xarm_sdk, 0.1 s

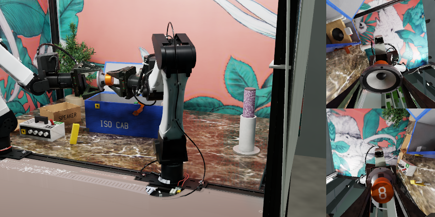R 232 4 238, 17 99 2, 18 -1 -98, 42. L 221 43 235, 23 -97 5, -29 -2 96, 80. Camera -973 -642 518, 90 34 -27, 35 -94 0
right.set_servo_cartesian([232.4, 3.5, 237.5, -88.8, -10.3, -9.9])
right.set_gripper_position(386)
left.set_servo_cartesian([220.7, 43.4, 235.2, 87.0, -16.7, 14.5])
left.set_gripper_position(733)

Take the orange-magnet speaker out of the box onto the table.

right.set_gripper_position(0)
left.set_gripper_position(850)
